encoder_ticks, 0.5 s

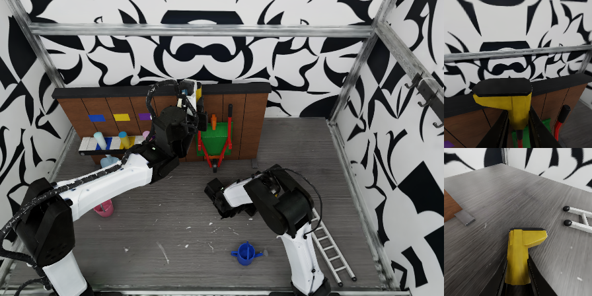R joints 39 122 63 -30 61 87, 354 -211 13, 54 -68 -49, -77 -64 4, 28. L joints -42 102 82 21 -29 1, 468 5 357, 98 -21 0, -21 -98 -2, 28. Camera -127 -58 870, 63 -2 -78, 0 -100 2
2490,3436,2760,1704,2744,3043,28,1572,3208,2986,2285,1718,2063,28

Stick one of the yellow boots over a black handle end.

2490,3436,2760,1703,2743,3043,21,1573,3212,2948,2324,1721,2061,21
